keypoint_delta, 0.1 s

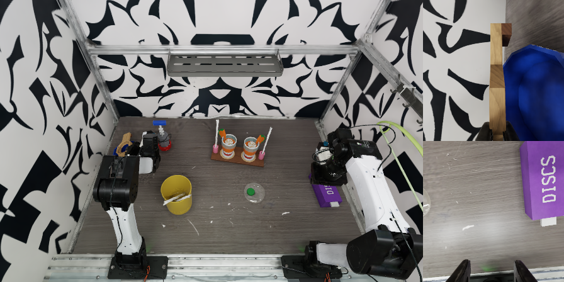R 387 687 387, 2 98 17, 99 0 -11, 40. L -366 794 601, -78 36 51, 45 89 5, 12. Camera 883, 1 77 64, 100 -1 0

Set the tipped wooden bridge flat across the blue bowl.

R500500500496500501505500500 L502514501493490496504510498
